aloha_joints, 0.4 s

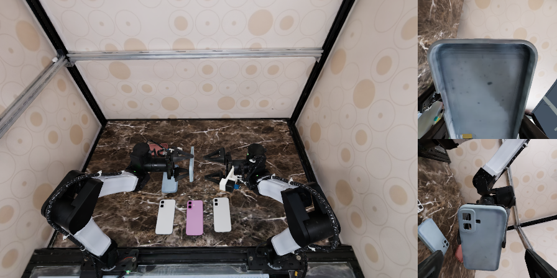R joints 16 87 36 47 -75 -77, 266 -58 233, -3 100 -1, 30 2 95, 94. L joints -23 97 42 50 65 -105, 292 10 217, 2 -100 -3, 33 -3 94, 73. Camera -133 -62 885, 64 0 -77, -1 -100 0
[-0.402, 1.696, 0.735, 0.874, 1.135, -1.836, 0.78, 0.283, 1.522, 0.629, 0.819, -1.309, -1.335, 0.99]

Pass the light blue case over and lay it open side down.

[-0.403, 1.686, 0.738, 0.919, 1.138, -1.833, 0.66, 0.314, 1.540, 0.653, 0.845, -1.287, -1.339, 1.00]
